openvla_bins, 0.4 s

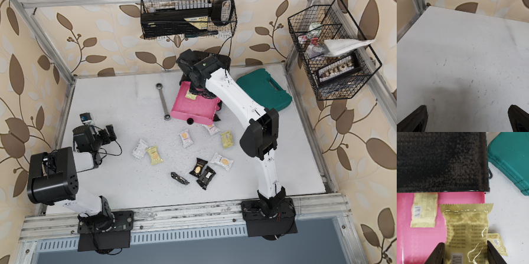R 35 -162 939, 16 0 99, 96 21 -16, 39. L -424 -10 1050, -12 -47 87, 97 -25 0, 90. Camera 969, -1 -50 -87

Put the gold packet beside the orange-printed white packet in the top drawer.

130 140 165 128 129 130 99 128 128 128 128 128 128 255
